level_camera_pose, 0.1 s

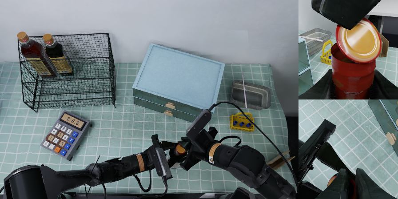R 112 661 172, -45 79 41, 67 0 74, 8. L 114 732 163, 94 17 30, 31 1 -95, 30. Camera 937, 1 90 43, 100 -1 0
R528665293455579541567500574008 L529683291594517530531501405030

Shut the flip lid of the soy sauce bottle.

R532672291460584537567499574008 L529683291594517530531501405000
